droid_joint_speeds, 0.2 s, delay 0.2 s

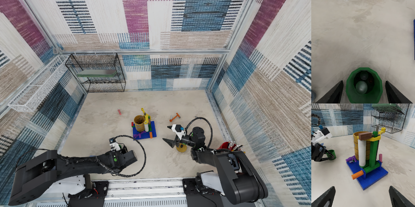R joints 7 78 10 54 -56 -11, 256 -129 128, 42 89 -14, 90 -43 -2, 82. L joints -64 82 30 -31 -46 -83, 195 174 29, 66 25 -71, 36 -93 1, 66. Camera -45 -60 794, 62 -1 -78, -3 -100 -1

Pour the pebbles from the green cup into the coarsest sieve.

[0.00, 0.00, 0.00, 0.00, 0.00, 0.00, 0.10, 0.02, 0.03, 0.05, -0.07, 0.04, -0.05, 0.97]
